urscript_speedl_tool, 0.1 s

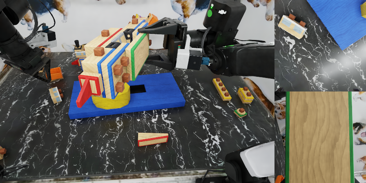R 14 192 369, -98 0 -21, -2 -99 13, 64. L -298 317 429, 11 97 21, 88 0 -47, 73. Camera 505, 0 67 74, 100 0 0

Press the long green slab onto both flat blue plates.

speedl(in_tool([-0.065, -0.085, 0.012, 0.00, -0.06, -0.10]), a=5) # right
rq_move(190) # right
speedl(in_tool([0.095, 0.086, -0.073, 0.10, 0.06, -0.05]), a=5) # left
rq_move(84) # left
